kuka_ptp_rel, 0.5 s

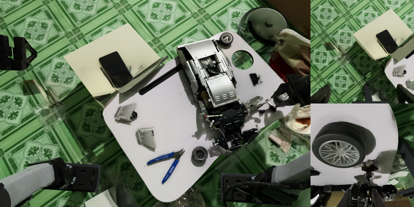R joints -24 113 77 -73 -16 45, 277 -368 52, -17 38 -91, -94 -33 4, 30. L joints 14 77 98 -84 7 12, 274 345 310, 45 -1 -89, 0 -100 1, 93. Camera 52 0 746, 27 4 -96, 6 -100 -2

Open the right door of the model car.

R: PTP_REL {A1 4.33, A2 -5.98, A3 -7.99, A4 3.48, A5 -1.17, A6 4.60}
R: GRIP(17.4)
